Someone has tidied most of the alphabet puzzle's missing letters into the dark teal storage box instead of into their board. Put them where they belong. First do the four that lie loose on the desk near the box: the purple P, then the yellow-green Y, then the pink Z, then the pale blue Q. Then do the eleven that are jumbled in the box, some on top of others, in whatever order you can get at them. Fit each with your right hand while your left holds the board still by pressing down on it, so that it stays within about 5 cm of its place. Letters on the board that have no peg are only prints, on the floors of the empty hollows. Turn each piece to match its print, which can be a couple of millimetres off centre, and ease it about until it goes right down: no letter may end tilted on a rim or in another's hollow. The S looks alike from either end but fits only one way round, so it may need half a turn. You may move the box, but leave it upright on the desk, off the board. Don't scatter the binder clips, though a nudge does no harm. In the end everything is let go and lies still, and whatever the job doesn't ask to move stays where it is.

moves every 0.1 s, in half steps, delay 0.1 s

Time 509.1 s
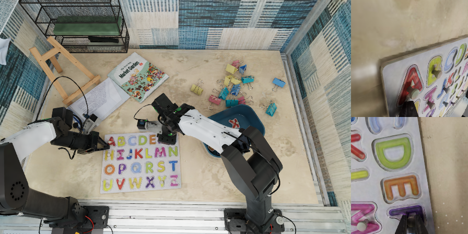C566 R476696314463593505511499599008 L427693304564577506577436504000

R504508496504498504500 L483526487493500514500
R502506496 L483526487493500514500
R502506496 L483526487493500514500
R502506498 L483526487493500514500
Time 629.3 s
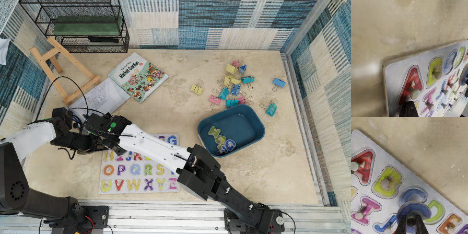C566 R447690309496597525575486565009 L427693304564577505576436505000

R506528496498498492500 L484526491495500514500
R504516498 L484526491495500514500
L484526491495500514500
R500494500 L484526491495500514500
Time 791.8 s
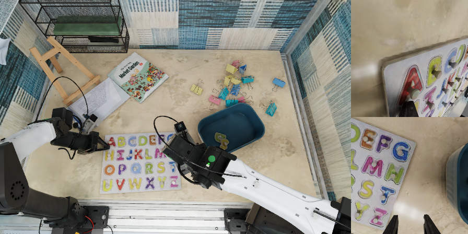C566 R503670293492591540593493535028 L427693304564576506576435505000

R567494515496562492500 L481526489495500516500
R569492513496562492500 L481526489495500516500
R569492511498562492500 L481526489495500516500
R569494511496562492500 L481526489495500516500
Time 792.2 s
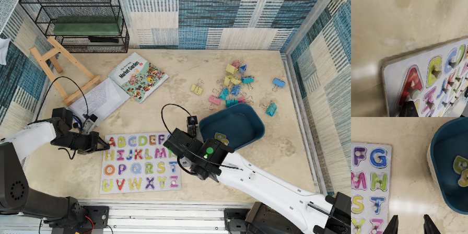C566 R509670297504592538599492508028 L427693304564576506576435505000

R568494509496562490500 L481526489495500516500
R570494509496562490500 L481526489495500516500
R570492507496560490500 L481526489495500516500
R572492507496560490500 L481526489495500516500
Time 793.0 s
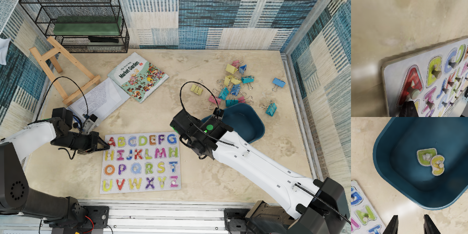C566 R522671303523594526588491454028 L427693304564576506576435505000

R568496497492558492500 L481526489495500516500
R566498495490558492500 L481526489495500516500
R564498491490558494500 L481526489495500516500
R562500489488558497500 L481526489495500516500
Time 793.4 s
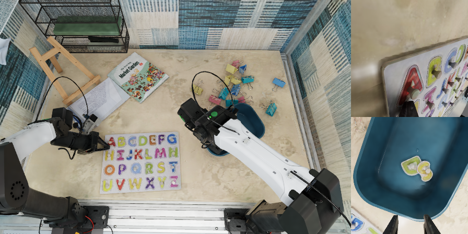C566 R529672307529594518572491431028 L427693304564576506576435505000

R559502487488558497500 L481526489495500516500
R557504485488558497500 L481526489495500516500
R551508484488554497500 L481526489495500516500
R547510480488550499500 L481526489495500516500
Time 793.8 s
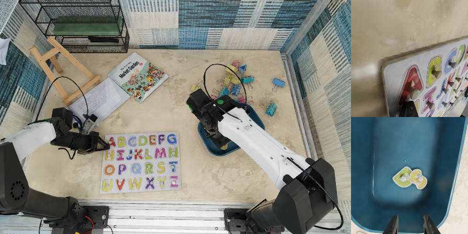C566 R535674310531595508550490414028 L427693304564576506576435505000

R539506478488542499500 L481526489495500516500
R533506474488534499500 L481526489495500516500
R527506475488528497500 L481526489495500516500
R523506473488526497500 L481526489495500516500
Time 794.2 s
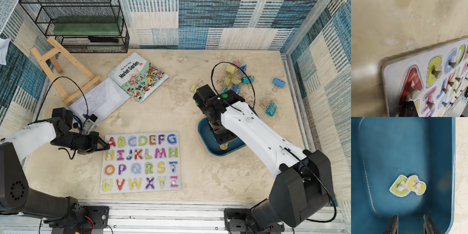C566 R539676310530595501533490406028 L427693304564576506576435505000

R523508473488526497500 L481526489495500516500
R523508475490526496500 L481526489495500516500
R523502475490520496500 L481526489495500516500
R521498475492514496500 L481526489495500516500
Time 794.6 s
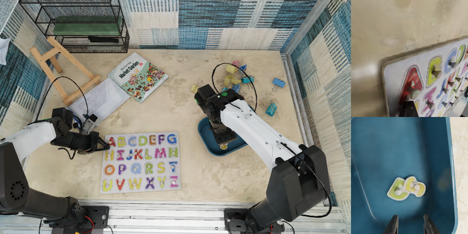C566 R540679310530595496524489404028 L427693304564576506576435505000

R519496475492510496500 L481526489495500516500
R519494475492508496500 L481526489495500516500
R519494475490506496500 L481526489495500516500
R521494473490506494500 L481526489495500516500
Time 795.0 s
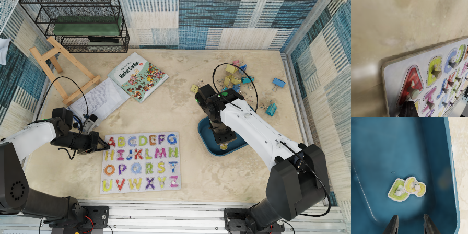C566 R540679310529596495521489403028 L427693304564576506576435505000

R519494475490504494500 L481526489495500516500
R515494477492502496500 L481526489495500516500
R511494481494500496500 L481526489495500516500
R507496488 L481526489495500516500
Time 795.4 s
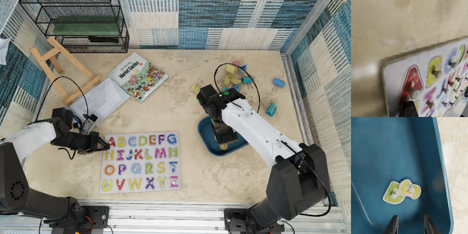C566 R541679308530595492518486403028 L427693304564576506576435505000

R504496492 L481526489495500516500
R500496498 L481526489495500516500
R500496500 L481526489495500516500
R498496502 L481526489495500516500
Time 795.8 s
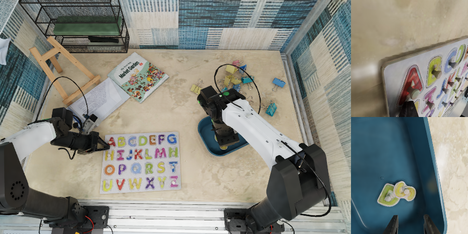C566 R542679307531594490518483403028 L427693304564576506576435505000

L481526489495500516500
L481526489495500516500
L481526489495500516500
L481526489495500516500
R504528502502500500492 L481526489495500516500
R508548504502500500492 L481526489495500516500
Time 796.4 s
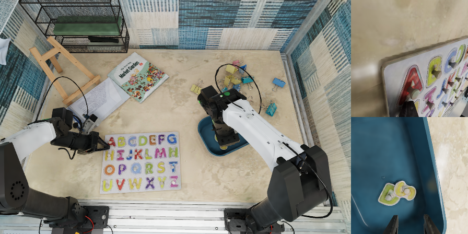C566 R542679306531595490518484403026 L427693304564576506576435505000

R508562506502500500495 L481526489495500516500
R505556518506500502500 L481526489495500516500
R503550522506500504500 L481526489495500516500
R501538520 L481526489495500516500
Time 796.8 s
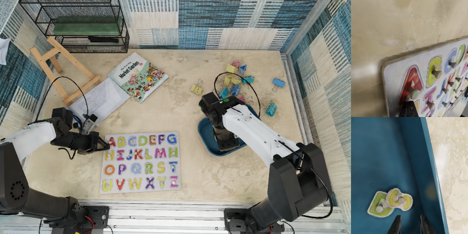C566 R544686305531594489517483403021 L427693304564576506576435505000

R501536518 L481526489495500516500
R499536514 L481526489495500516500
R500538510 L481526489495500516500
R502538510 L481526489495500516500
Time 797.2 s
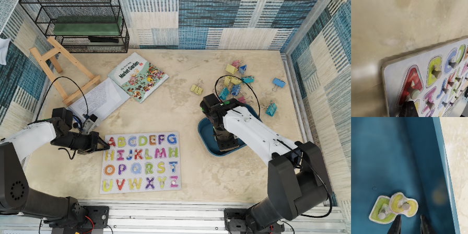C566 R544689306530595491517485402021 L427693304564576506576435505000

R500532510 L481526489495500516500
R500530510 L481526489495500516500
R500532510 L481526489495500516500
R502530508 L481526489495500516500
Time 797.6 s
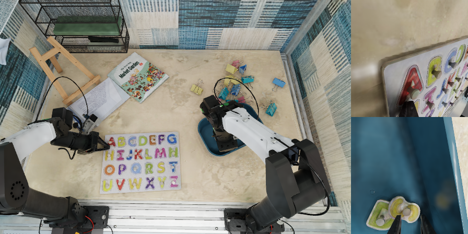C566 R544692306530595491517486402021 L427693304564576506576435505000

R502526508 L481526489495500516500
R502520508 L481526489495500516500
R500518506 L481526489495500516500
R500516506 L481526489495500516500
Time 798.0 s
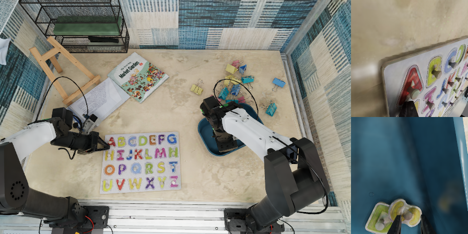C566 R544693306530595491517486402021 L427693304564576506576435505000

R500514504 L481526489495500516500
R502508504 L481526489495500516500
L481526489495500516500
L481526489495500516500
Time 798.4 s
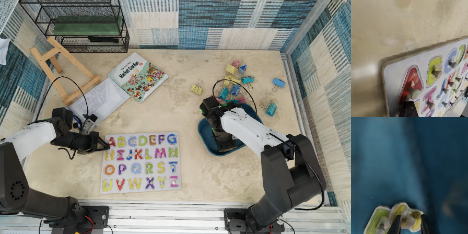C566 R545695307530595491518485403021 L427693304564576506576435505000

L481526489495500516500
L481526489495500516500
L481526489495500516500
L481526489495500516500
L481526489495500516500
R500500498500500498494 L481526489495500516500
R500500498500500498494 L481526489495500516500
R500500498500500498490 L481526489495500516500
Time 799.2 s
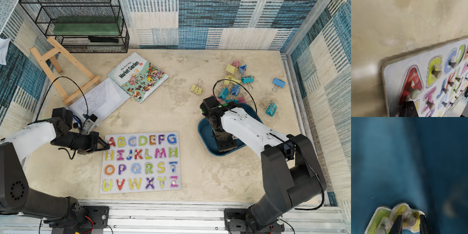C566 R545695307530595491518485403017 L427693304564576506576435505000

R500500498500500498492 L481526489495500516500
R500500500500500498494 L481526489495500516500
R502500500500500498495 L481526489495500516500
R502500500500500498495 L481526489495500516500
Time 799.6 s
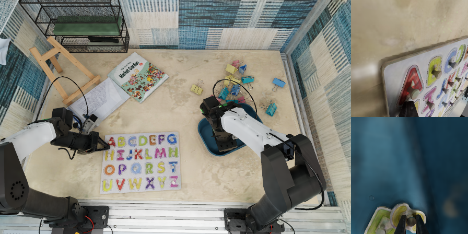C566 R545695307530595491518485403009 L427693304564576506576435505000

R502498500500500500495 L481526489495500516500
R500490500500500500504 L481526489495500516500
R498480500 L481526489495500516500
R496450500 L481526489495500516500
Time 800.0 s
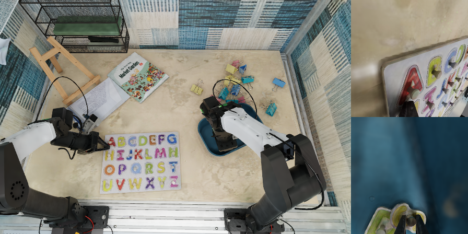C566 R545695307531595491518485403009 L427693304564576506576435505000

R492422502 L481526489495500516500
R488400507 L481526489495500516500
R488390501 L481526489495500516500
R494416492 L481526489495500516500
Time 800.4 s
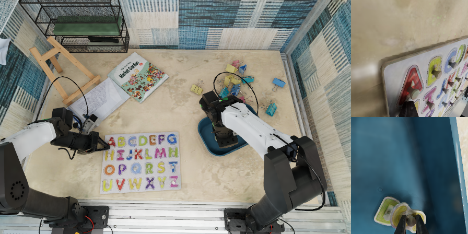C566 R544687308531595490518484403009 L427693304564576506576435505000

R499446488 L481526489495500516500
R503470486 L481526489495500516500
R500476492 L481526489495500516500
R496478498 L481526489495500516500
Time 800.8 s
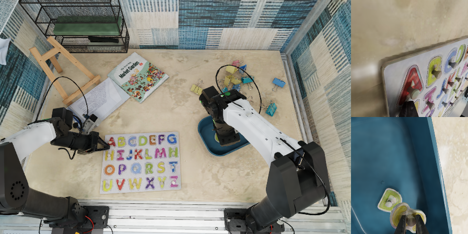C566 R544681307532594489518483403009 L427693304564576506576435505000

R496478500 L481526489495500516500
R494480502506500504500 L481526489495500516500
R496484504506500504500 L481526489495500516500
R496492502 L481526489495500516500
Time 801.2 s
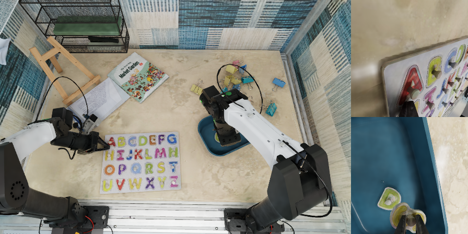C566 R544679307531594490518484403009 L427693304564576506576435505000

L481526489495500516500
L481526489495500516500
L481526489495500516500
L481526489495500516500
R494490498498484500500 L481526489495500516500
R492478496498468500500 L481526489495500516500
R484470495498454500500 L481526489495500516500
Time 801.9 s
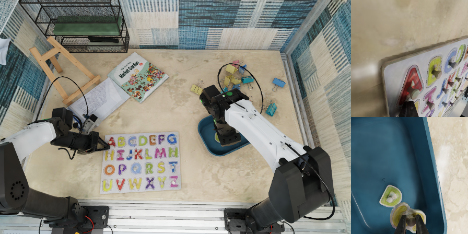C566 R543678307531595492520485403009 L427693304564576506576435505000

R480466493498446500500 L481526489495500516500
R476470491498442500500 L481526489495500516500
R474478491498440498500 L481526489495500516500
R474484491498440498500 L481526489495500516500
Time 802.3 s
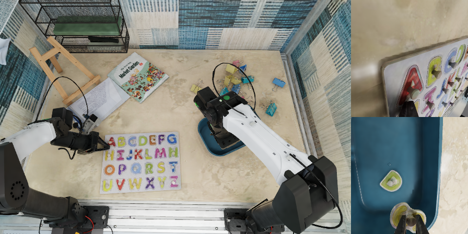C566 R538673306530595499543485411009 L427693304564576506576435505000

R471488489498440496500 L481526489495500516500
R471494489498440496500 L481526489495500516500
R471498489498440496500 L481526489495500516500
R472502491498440496500 L481526489495500516500
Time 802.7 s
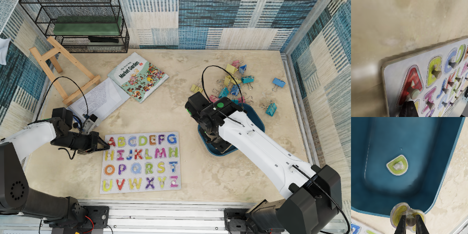C566 R532671304529596507567485427009 L427693304564576506576435505000

R470502493498442498500 L481526489495500516500
R466504496500442498500 L481526489495500516500
R464506496500440498500 L481526489495500516500
R464506496502440498500 L481526489495500516500
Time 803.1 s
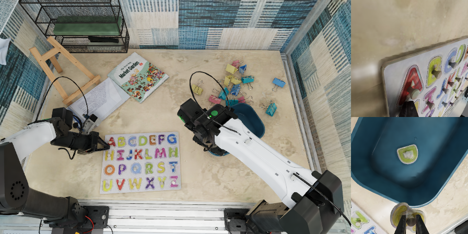C566 R526670301527596512584483449009 L427693304564576506576435505000

R464506498502440500500 L481526489495500516500
R462506498502440500500 L481526489495500516500
R460506498502440500500 L481526489495500516500
R458508498502440500500 L481526489495500516500
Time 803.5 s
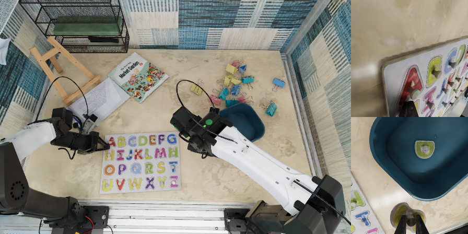C566 R520670299522596518595482475009 L427693304564576506576435505000

R458508498502440500500 L481526489495500516500
R458506498502440500500 L481526489495500516500
R458506496502440502500 L481526489495500516500
R456506494500440502500 L481526489495500516500
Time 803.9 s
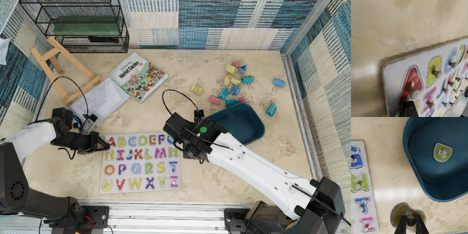C566 R514670297518596523598481503009 L427693304564576506576435505000

R454508494500440502500 L481526489495500516500
R452508494500440504500 L481526489495500516500
R450508492498438504500 L481526489495500516500
R448508490498438504500 L481526489495500516500
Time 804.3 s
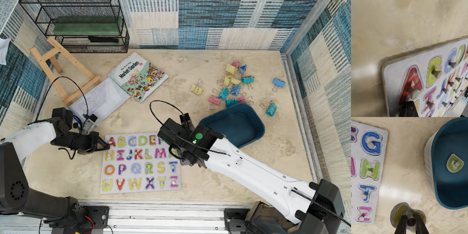C566 R508670296512596527593480530009 L427693304564576506576435505000

R448508490498438504500 L481526489495500516500
R446508490498438504500 L481526489495500516500
R446508490498438504500 L481526489495500516500
R444508491498438504500 L481526489495500516500
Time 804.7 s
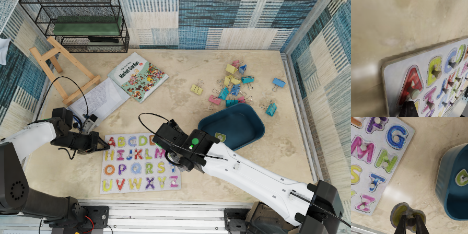C566 R503670293506596528581479555009 L427693304564576506576435505000

R440508491498438506500 L481526489495500516500
R438510493498438506500 L481526489495500516500
R436512493498438506500 L481526489495500516500
R434514493498438504500 L481526489495500516500
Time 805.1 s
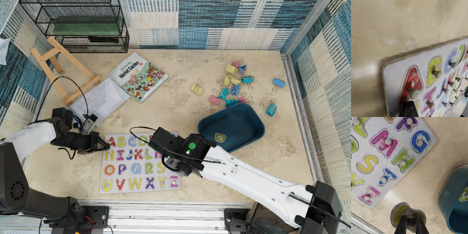C566 R497670290499596527562480575009 L427693304564576506576435505000

R434514493498436506500 L481526489495500516500
R434516493498436506500 L481526489495500516500
R434518493498436506500 L481526489495500516500
R434520493500436506500 L481526489495500516500
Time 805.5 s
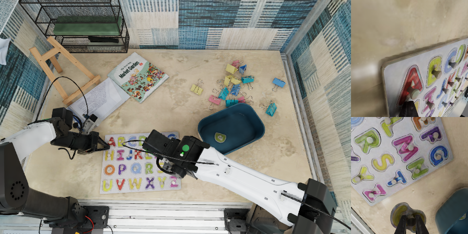C566 R492672288493597525539480590009 L427693304564576506576435505000

R434524493500436508500 L481526489495500516500
R438526493498436508500 L481526489495500516500
R440530493498436508500 L481526489495500516500
R442538493498436506500 L481526489495500516500
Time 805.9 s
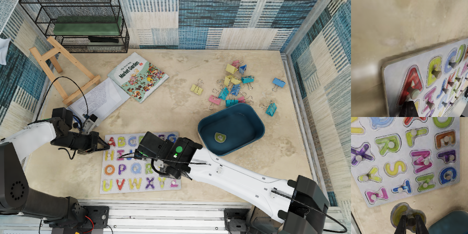C566 R486674286487597522512480597009 L427693304564576506576435505000

R444540493498436508500 L481526489495500516500
R450544492498436508500 L481526489495500516500
R456548492498434508500 L481526489495500516500
R464556492496434506500 L481526489495500516500
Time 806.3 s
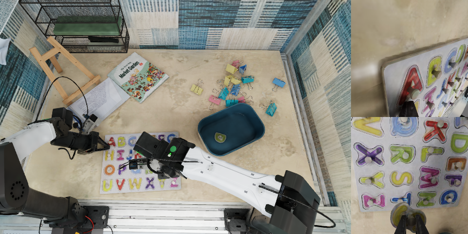C566 R481678285482597517484480597009 L427693304564576506576435505000

R470560491496434504500 L481526489495500516500
R474558493496444504500 L481526489495500516500
R478554495496456506500 L481526489495500516500
R482548499496468508500 L481526489495500516500
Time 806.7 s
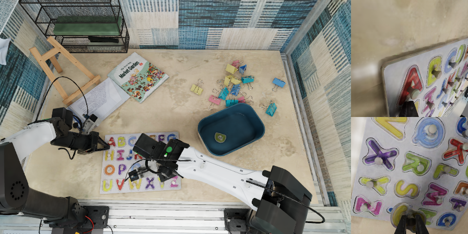C566 R479684283479597512458480589009 L427693304564576506576435505000

R484544499496474508500 L481526489495500516500
R484540499494478506500 L481526489495500516500
R484536497494482506500 L481526489495500516500
R486538497494488506500 L481526489495500516500
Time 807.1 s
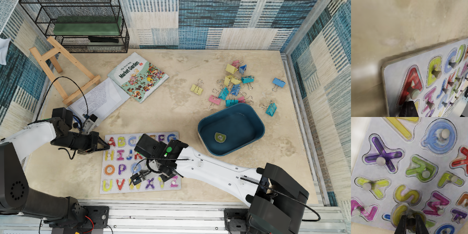C566 R478688283477597510449480583009 L427693304564576506576435505000

R490538496494492506500 L481526489495500516500
R490536496494494506500 L481526489495500516500
R490532496494494504500 L481526489495500516500
R490526498494494504500 L481526489495500516500
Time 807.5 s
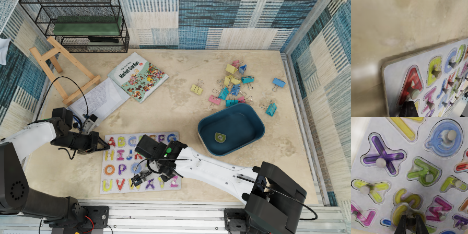C566 R478690283477597509447479582009 L427693304564576506576435505000

R490524496492496504500 L481526489495500516500
R492522496492496504500 L481526489495500516500
R490522496492496504500 L481526489495500516500
R494518496494496504500 L481526489495500516500
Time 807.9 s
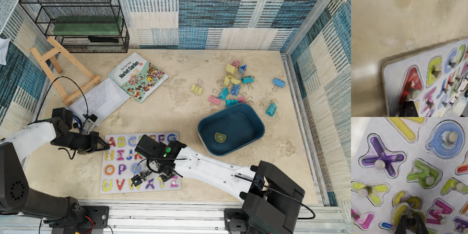C566 R477691283476597508446480582009 L427693304564576506576435505000

R496512496 L481526489495500516500
R498504498 L481526489495500516500
L481526489495500516500
L481526489495500516500
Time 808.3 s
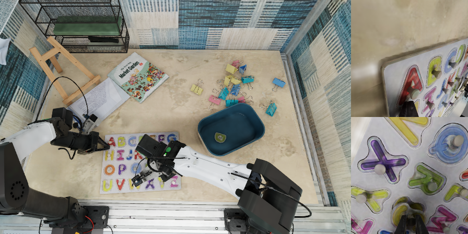C566 R477693282475597506445481581009 L427693304564576506576435505000

L481526489495500516500
L481526489495500516500
L481526489495500516500
R504506502498502498500 L481526489495500516500
R504510502494502496500 L481526489495500516500
R504512502494502496500 L481526489495500516500
R500508500 L481526489495500516500
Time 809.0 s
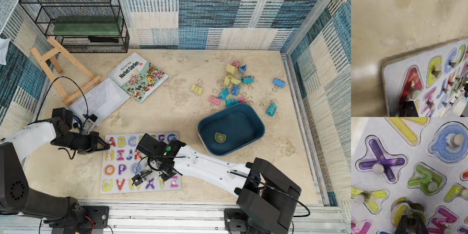C566 R477694283475597505446482582009 L427693304564576506576435505000

R496502500 L481526489495500516500
R496504500 L481526489495500516500
R496504500 L481526489495500516500
R498504500 L481526489495500516500
R498504498 L481526489495500516500
L481526489495500516500
L481526489495500516500
L481526489495500516500
L481526489495500516500
L481526489495500516500
L481526489495500516500
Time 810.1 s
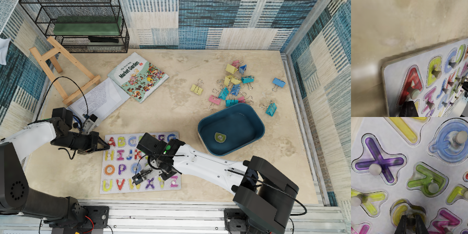C566 R477695283475597504446483582009 L427693304564576506576435505000

L481526489495500516500
L481526489495500516500
L481526489495500516500
L481526489495500516500
L481526489495500516500
R500502496 L481526489495500516500
R496504492498500498500 L481526489495500516500
R494504490 L481526489495500516500
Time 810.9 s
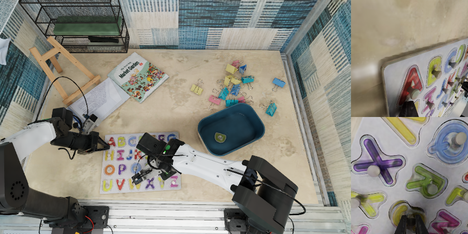C566 R476695283475597504446483582009 L427693304564576506576435505000

R496504492496500498500 L481526489495500516500
R494502492498498500500 L481526489495500516500
R494502492 L481526489495500516500
R494502492498498502500 L481526489495500516500
